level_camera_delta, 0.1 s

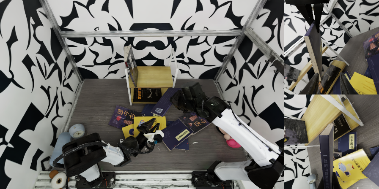R 157 596 440, -35 67 66, 69 66 -30, 6. L 72 686 354, 63 -13 76, 59 71 -37, 34. Camera 891, 0 78 62, 100 0 0

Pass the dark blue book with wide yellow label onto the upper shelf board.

R476479525519499493494 L501522488500497518501
